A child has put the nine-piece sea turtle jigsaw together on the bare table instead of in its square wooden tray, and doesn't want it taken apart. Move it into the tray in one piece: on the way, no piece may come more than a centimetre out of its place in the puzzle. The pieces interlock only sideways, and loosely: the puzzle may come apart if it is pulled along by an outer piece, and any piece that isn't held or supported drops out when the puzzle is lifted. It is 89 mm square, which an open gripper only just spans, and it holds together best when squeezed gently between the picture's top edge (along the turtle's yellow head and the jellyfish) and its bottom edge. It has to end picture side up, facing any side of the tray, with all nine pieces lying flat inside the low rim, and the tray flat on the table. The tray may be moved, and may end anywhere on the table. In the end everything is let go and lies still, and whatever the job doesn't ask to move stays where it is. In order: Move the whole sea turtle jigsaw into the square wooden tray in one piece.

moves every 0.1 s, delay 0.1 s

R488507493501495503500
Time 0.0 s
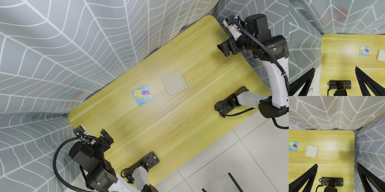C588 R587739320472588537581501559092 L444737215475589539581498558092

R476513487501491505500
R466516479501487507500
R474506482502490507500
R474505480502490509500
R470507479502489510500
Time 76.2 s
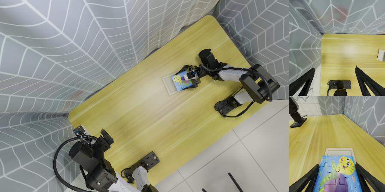C588 R545800281415537464461501592084 L444737215475589539581498558092

R497496504
R497497504
R497497504
R497497504
R497497504
R497497504
R497497504
R497496504
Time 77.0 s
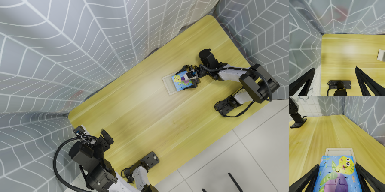C588 R545800281415537463461502592084 L444737215475589539581498558092

R497497503
R499498502
R499499501
hold
R491503499
R485506497501499501490
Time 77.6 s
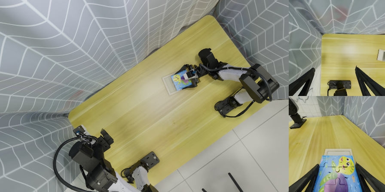C588 R544799282414536464462501592084 L444737215475589539581498558092

R483510494
R488509493
R489509496499501497490
R489508498
R490509497
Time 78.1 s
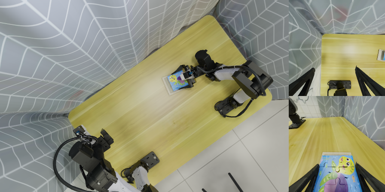C588 R539801281413534463461500592084 L444737215475589539581498558092

R491509497
R490508498
R491509498
R492510498
R494508498
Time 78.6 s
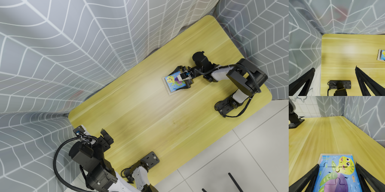C588 R536804280414534463461501592084 L444737215475589539581498558092

R496506499
R496504500
R497503500
R497503499
R497503499503500499490
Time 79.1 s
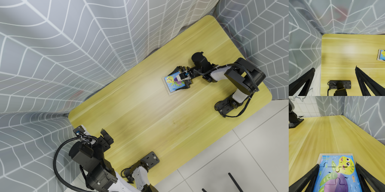C588 R536805280414534463461502592084 L444737215475589539581498558092

R497503499
R497503499503500499490
R497502499
R497503499
R498502500
R498502499
R498502499
R498502499
R498502499
R498502499
R499502499
R499502499
R498502499
R499502499
R499502499
R499502499
R499502499
R499502499
R499502499
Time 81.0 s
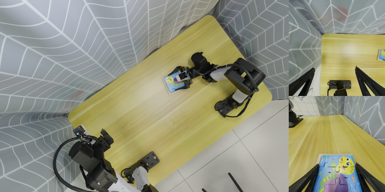C588 R535805280414535463461501592084 L444737215475589539581498558092

R499501499
R499502498
R499502496
R499502496
R499502497
R500502498
R501502498
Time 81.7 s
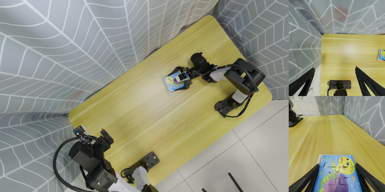C588 R535805280414535463461500592084 L444737215475589539581498558092

R501502498
R501502498
R501502498
R501502498
R501502498
R501502498
R501502498
R501501498
R501501498
R502501498
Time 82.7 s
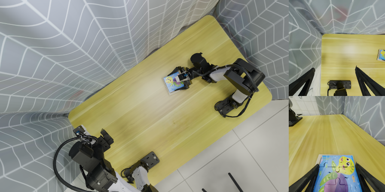C588 R535805279414536464461499592084 L444737215475589539581498558092

R502501499
R502501499
R502501499
R502501498
R502501499
R502501499
R502501499
R502501499
R502501498
R502501499
R502501499
R502501499
R502501499
R502501499
R502501499
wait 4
R501502499500501500490
R501504499499501499490
R501505499
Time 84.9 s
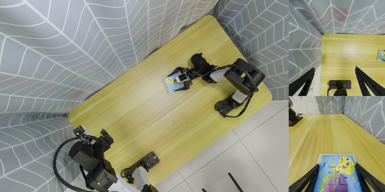C588 R535806279414536464461500592084 L444737215475589539581498558092

R500505500498500498490
R500505500
R500504500
R499503501
R499503501
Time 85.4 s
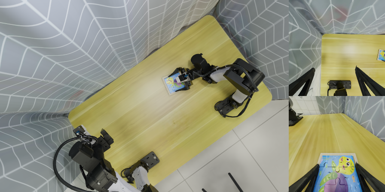C588 R536806278414537463461501592084 L444737215475589539581498558092

R499503501
R499503501
R499503501
R499502501
R499502501
R499502501
R499502501
R499502501
R499502501
R499502501
R499502501
R499502501
R500502501
R500502501
R500502501
R500502501
R500502501
R500502501
R500502501
R500502501
R500502501
R499501502501502500490
R499500503
R500500503
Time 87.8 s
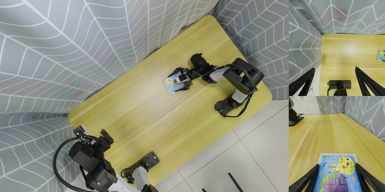C588 R535806278415536463460501592084 L444737215475589539581498558092

R500500503
R500500502
R500500502
R500500502
R500500503
R500500502
R500500502
R500500502
R500500503
R500500503
R500500502
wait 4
R500500501501500500514
R500501500501499500508
R500501499501499500507
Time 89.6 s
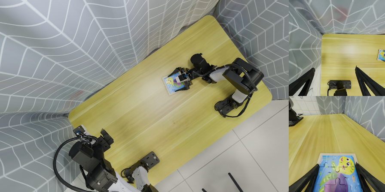C588 R535806279414536463461501592091 L444737215475589539581498558092

hold
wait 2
R500500500501500500491
R500501500501500500491
R500501500501500500495
hold
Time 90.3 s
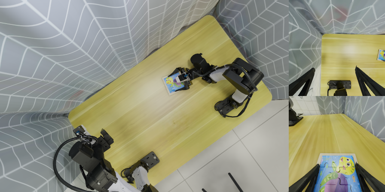C588 R535806279414536463461501592083 L444737215475589539581498558092

hold
hold
R500501500500500500493
R500501500500500500493
hold
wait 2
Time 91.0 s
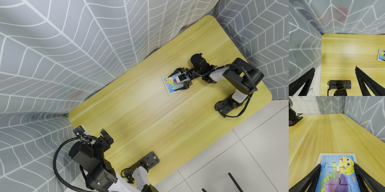C588 R535807279414536463461501592076 L444737215475589539581498558092

hold
R500500499500499500516
R501500499500499500516
R501501499500500500508
hold
R501501499
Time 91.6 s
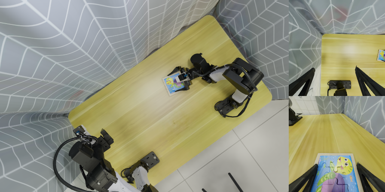C588 R535806279414536464461500592091 L444737215475589539581498558092

R501501498
R501501498
R501501498
R501501498
R501501498
R501501498
R501501498
R502501498
R502501498
R501501498
R501501499
R501501499
R501501499
R501501499
R501501499
hold
R501501499
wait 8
R500493500502499502500 L511506508502501501500
R498485501504499504500 L522513517505501502500
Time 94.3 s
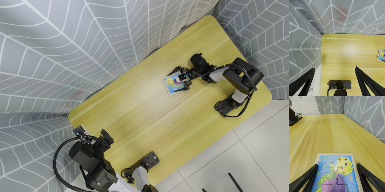C588 R535807279414536464461500592091 L444737216474588539582498558092

R496478503506499506500 L530517520506501502500
R496472506507500508500 L532517518506498502500
R494466509507501509500 L531517518506497502500
R494463510507501510500 L529519517506496502500
R501464515505504507500 L527519516506495502500
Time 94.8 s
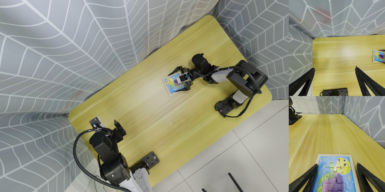C588 R535803279413536466462495592091 L457743226475583549586496551092

R508467518503507503500 L527519516506495502500
R512468523503509502500 L526519516506495502500
R515468527503510501500 L525519516506495502500
R518470529503511499500 L525519517506495503500
R517469531504512500500 L524518516506494503500
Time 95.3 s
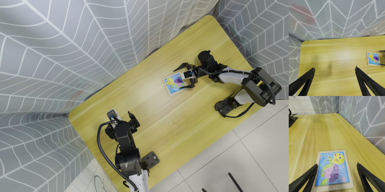C588 R542798284413542474471499596091 L471751236474577558588494548092

R515466534506512501500 L523519516506494503500
R515465536506513500500 L523519517506494504500
R514464537506512500500 L522519517506495504500
R514461539507512500500 L522521518505495504500
R515461540508512500500 L522524518505495504500
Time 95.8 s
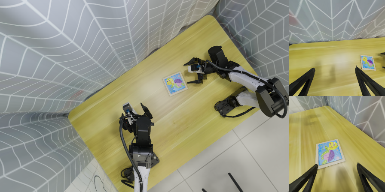C588 R555795293417554488490507599091 L485758246473569567589491545092

R515462539508512500500 L522524518505495504500
R516462539508512499500 L522524518505495505500
R517463539508513499500 L523523518505496505500
R517462540509513499500 L522523517505496505500
R518463538508513498500 L522524517505496505500
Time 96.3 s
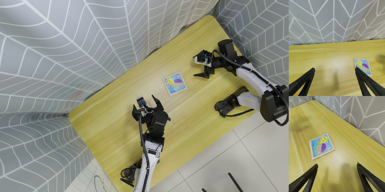C588 R565791302422563501508508599091 L498766256472561574589489543092

R518463538508513498500 L523524518505497506500
R518464537508512498500 L523524517505497506500
R513466532508510499500 L523524517505497506500
R509468527509507501500 L523524517505497506500
R506470523508506502500 L522524516505497506500
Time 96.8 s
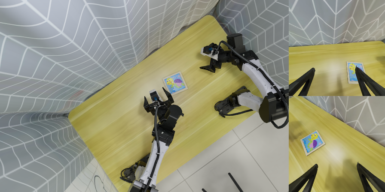C588 R572787310429570510521508597091 L510773265471553580590488541092

R503472520508505503500 L523523517505498506500
R499472517508503504500 L525521518506498506500
R498473515507502505500 L525519519506498506500
R497472515507502505500 L527516521507498506500
R496472515507502505500 L528511524508498505500
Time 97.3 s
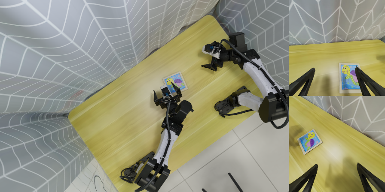C588 R574787311432572512524506597091 L522783273469545584591489539092

R496473514507502506500 L529510524508499506500
R496474513507502506500 L527513522506499507500
R496474513507502506500 L524514519505499507500
R496474513507502506500 L520514516504499507500
R496474513507501506500 L515509511503499506500
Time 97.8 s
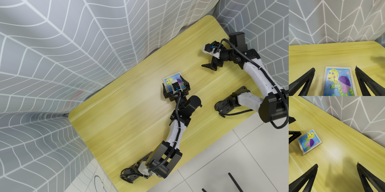C588 R574787312432572513524506597091 L533790282469537588592489537092

R496474513507502506500 L510509507501499506500
R496476511506501505500 L507509505501499505500
R496478510505501505500 L506511504500499504500
R496479510505501505500 L505511502500499504500
R496480509504501505500 L505509502500499504500
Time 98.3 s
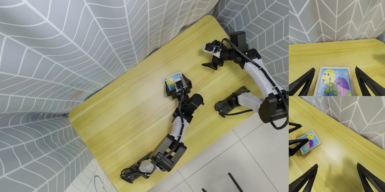C588 R574785313431571515525504597091 L536795284468535588593492537092

R496480508504501505500 L505506502501500504500
R496481508504501505500 L504506502500500504500
R496481508504501505500 L503507501499499504500
R496481508504501505500 L503509500499499504500
R496481508504501505500 L503507500499499503500
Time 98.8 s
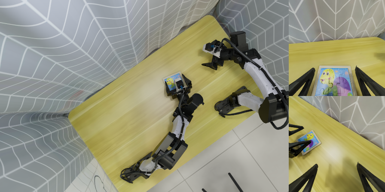C588 R574785313431571515525504597091 L536798285467535588593494537092

R496481508504501505500 L503505500499499503500
R496483507504501505500 L503502500
R497488504502500504500 L503502500
R498493502 L503502500
R498496501 L503502500
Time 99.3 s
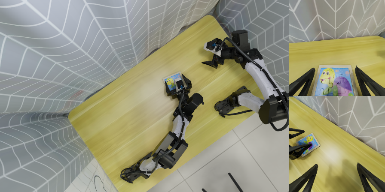C588 R574781315429569518526501597091 L536799285467535588593495537092

R498497500 L503502500
R499498500 L503502500
R499498500 L503502500
R499498500 L502502500
R499498500
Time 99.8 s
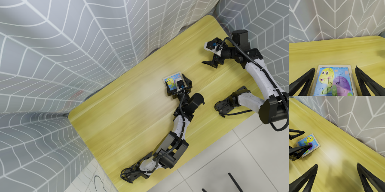C588 R574781315429568518525501597091 L537799285467535587593496537092

R499498500
R499498500
hold
hold
hold
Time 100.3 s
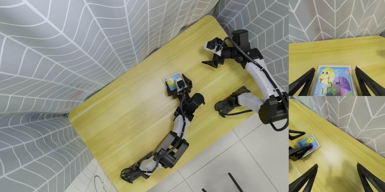C588 R573780315428568518525501597091 L537799285466535587593497538092

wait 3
L500505500
L500509500499500501500
L500509499
L500507500
L500505500500500500500
L500507500
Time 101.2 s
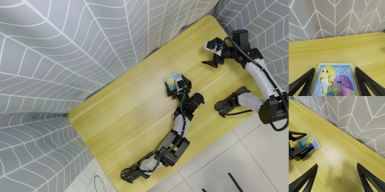C588 R573780315428568518525501597091 L537803284465536586593499538092

L500505500500500500500
L500505501
L500504501500500500500
L500503501
hold
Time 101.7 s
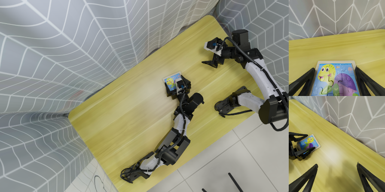C588 R573780315428568518525502597091 L537806284465537586593501538092

L500499501
L500498501
L500499501
L500498501
L500498501
L500498501
L500498501
L500498501
L500498501
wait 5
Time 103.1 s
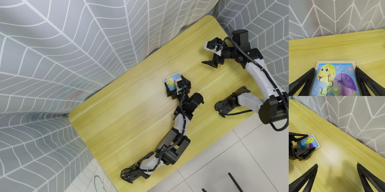C588 R573780315428568518525502597091 L537806284465537586593501538092

L499502500
L499504500499500500500
L499507499
L498508499
L498508499
L498507499
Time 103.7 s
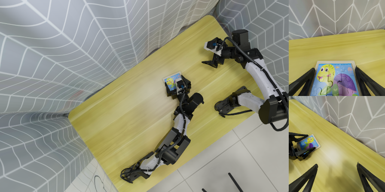C588 R573780315428568518525502597091 L537806284465537586593501538092

L499505499
L499505499
L499505499
L498505499
L499505499
L499505499
L499505499
L499504499
L499504499
L499503499
L499503499
L499503499
L499503499
L499503499
L499503499
L499503499
L499503499
L499503499
L499503499
L499502499
L499502499
L499502500
L499502499
L499503499499500501500
L499504499
L499504499
L499503499
L499503499
L499504499
L499503499
L499503499
L499503499
L499503499
L499503499
L499503499
L499503499
L499503499
L499503499
L499503499
L499503499
L499503499
L499502500
L499502500
L499503499
L499503499
L499503499
L499503499
L499503499
L499502499
L499502499
L499502499
L499502499499500500491
L500502499499500500491
L500502499499500500495
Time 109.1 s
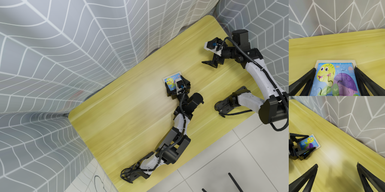C588 R573780315428568518525502597091 L537807284465537586593500538086

L500502499
L499502499
hold
L499502499499500501493
L500502499499500501493
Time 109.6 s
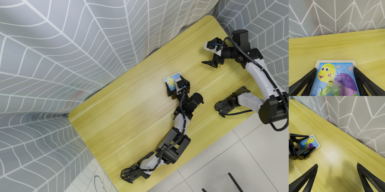C588 R573780315428568518525502597091 L537807284465537586592500538082

L500502499
L499502499
L499502499
L499502499
L499502499499501501515
L499502499499501501514
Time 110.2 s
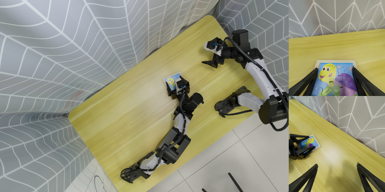C588 R573780315428568518525502597091 L537807284464537586592500538081

L500502499498501501508
L501502499
L501502499
L502502500
L501501500
L501501500
L502501500
L502501500
L502501500
L501501500
L501501500
L502501500
L503488501502501498500
L505475504504501496500
L505468500504501496500
L505460497504501496500
L506455495505501496500
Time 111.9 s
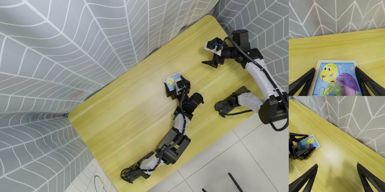C588 R573780315428568518525502597091 L536807283463538585592504539091

L508450495507501494500
L509454497508501494500
L508461499508500494500
L505469500507500494500
L505471500507500494500
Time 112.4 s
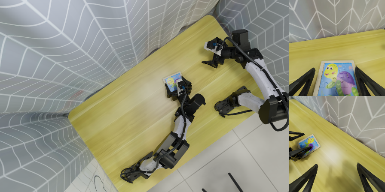C588 R573780315428568518525502597091 L537802282464538585593504538091

L505470501507500494500
L505470500507500494500
L505470501507500494500
L505470501507500494500
L505470501507500494500
L505470501507500494500
L505470500507500494500
L505473500507500495500
L503480501505500496500
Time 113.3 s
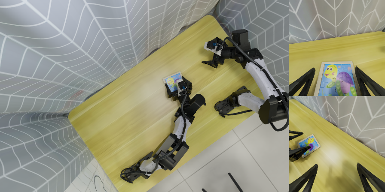C588 R573780315428568518525502597091 L537798282465537586593501537091

L501487500504499497500
L501487500504499497500
L501487500504499497500
L501487500504499497500
L501487500504499497500
L501488501503499497500
L500491501503499498500
L500495501
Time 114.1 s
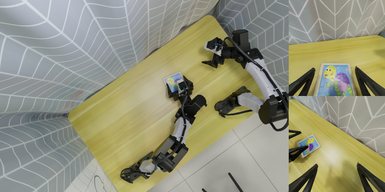C588 R573780315428568518525502597091 L538795282466536587593497538091

L500498501
hold
hold
hold
hold
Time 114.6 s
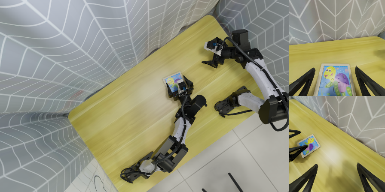C588 R573780315428568518525502597091 L538795282466535587593497538091

hold
hold
hold
hold
hold
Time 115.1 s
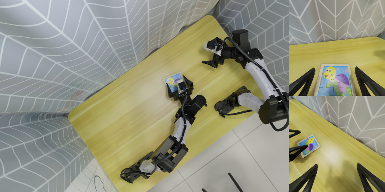C588 R573780315428568518525502597091 L538795282465535587592497538091

hold
hold
hold
